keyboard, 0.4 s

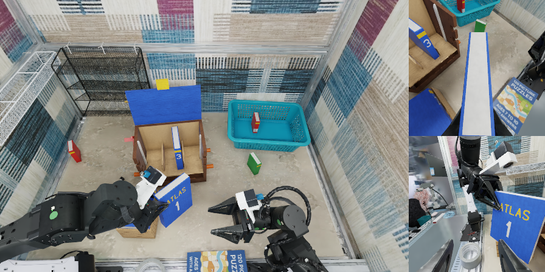R 26 597 204, -99 -14 -9, -11 17 98, 55. L -115 597 251, 59 65 47, 71 -14 -69, 24. Camera 876, 0 78 63, 100 0 0

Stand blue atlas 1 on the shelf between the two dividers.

L> d8 f34 w53 i4 q31 j2 x24
